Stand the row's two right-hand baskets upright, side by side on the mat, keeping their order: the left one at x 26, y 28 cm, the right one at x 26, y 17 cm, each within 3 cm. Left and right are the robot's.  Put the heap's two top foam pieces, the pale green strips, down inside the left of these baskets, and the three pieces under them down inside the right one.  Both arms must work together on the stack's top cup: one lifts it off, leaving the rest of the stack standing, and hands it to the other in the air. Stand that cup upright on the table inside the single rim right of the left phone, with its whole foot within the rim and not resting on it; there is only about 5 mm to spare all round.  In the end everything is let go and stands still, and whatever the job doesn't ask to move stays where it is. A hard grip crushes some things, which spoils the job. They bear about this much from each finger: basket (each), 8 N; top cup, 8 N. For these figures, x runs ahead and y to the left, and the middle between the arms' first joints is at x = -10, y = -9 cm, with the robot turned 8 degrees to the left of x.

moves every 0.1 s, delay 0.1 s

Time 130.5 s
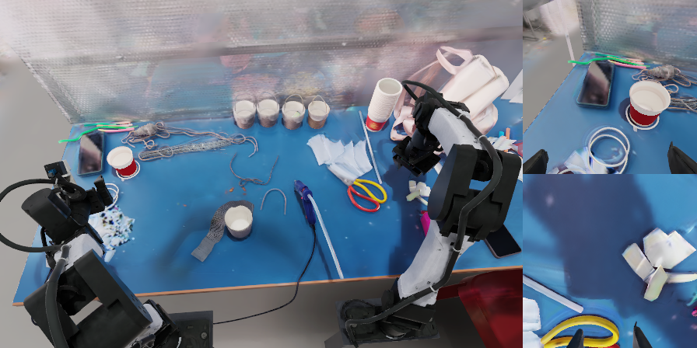C557 R602688374508600505565498424034 L386668354468535588594500535088

R510515486496499506500
R507516487496499505500
R507515488496499505500
R506513490497499504500
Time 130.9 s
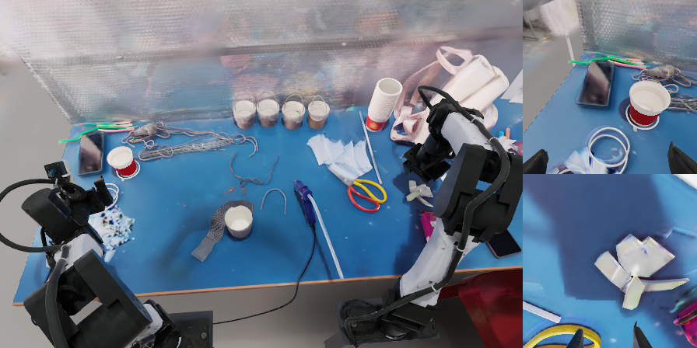C557 R607691370504600501563499422034 L386668354468535588594500535088

R505511492497499503500
R502509494498499502500
R502509494498499502500
R503509494499499503500
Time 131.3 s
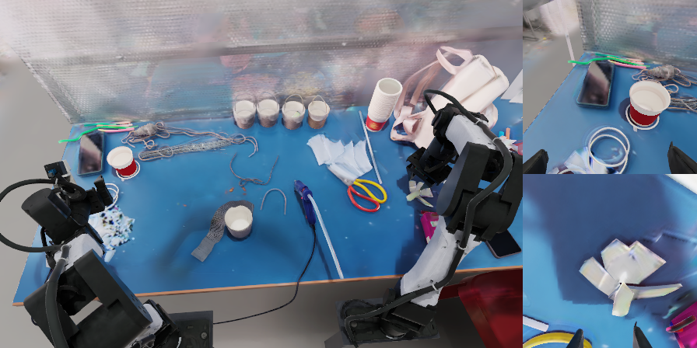C557 R609693368502600499562498421034 L386668354468535588594500535088

R504510494499499503500
R504510494498499503500
R501508495498498502500
R500506496
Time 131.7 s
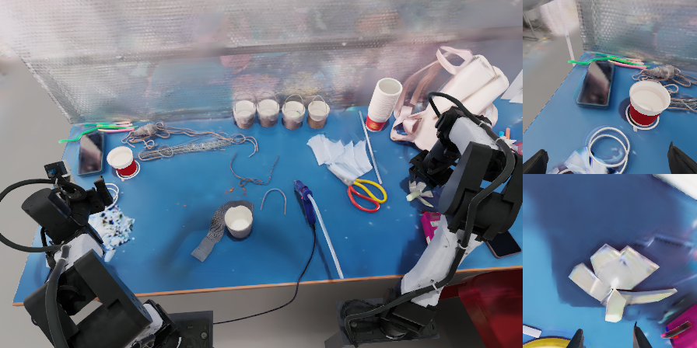C557 R611695367500600498561498420034 L386668354468535588594500535088

R499504497
R499504497
R499504497
R499504497
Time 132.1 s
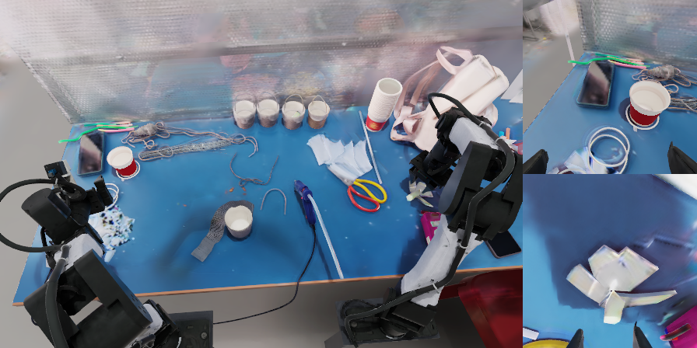C557 R611695367500600498561498421034 L386668354468535588594500535088

R499503498
R499502499
hold
hold
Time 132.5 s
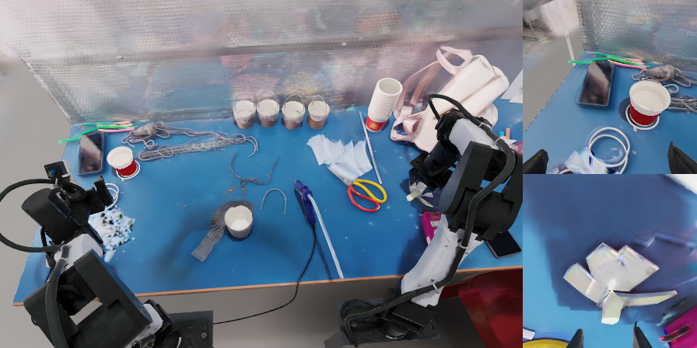C557 R611696366499600497562498422034 L386668354468535588594500535088

hold
hold
R504504500500508500500
R507507500500515500500
R507512499500515500500
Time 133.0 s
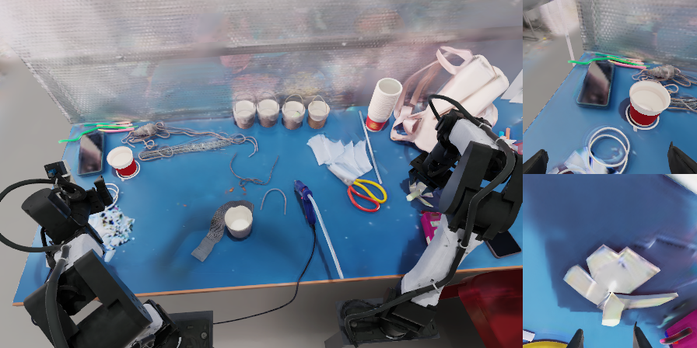C557 R612697367499600498561499421034 L386668354468535588594500535088

R504514499500511500500
R500513499499507500500
R499512499499504500500
R499507500500503500500
